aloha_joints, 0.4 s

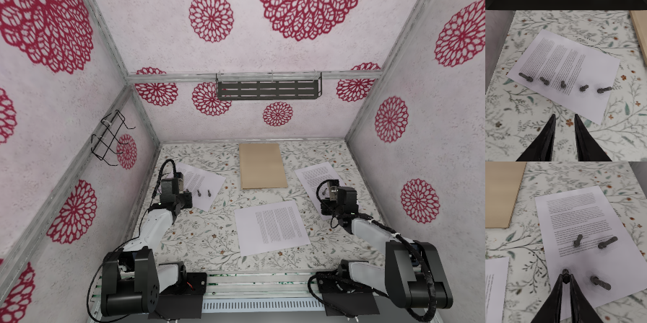R joints -2 71 23 2 -2 -1, 309 -308 58, 70 0 -72, 0 -100 0, 12. L joints 4 70 35 -15 1 0, 319 323 100, 65 3 -76, 6 -100 1, 28. Camera -125 61 880, 63 0 -77, -1 -100 -1
[0.064, 1.228, 0.609, -0.264, 0.010, -0.003, 0.30, -0.036, 1.240, 0.395, 0.038, -0.026, -0.009, 0.13]

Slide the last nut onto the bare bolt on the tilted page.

[0.064, 1.228, 0.609, -0.264, 0.010, -0.003, 0.30, -0.032, 1.367, 0.331, 0.252, -0.018, 0.001, 0.00]
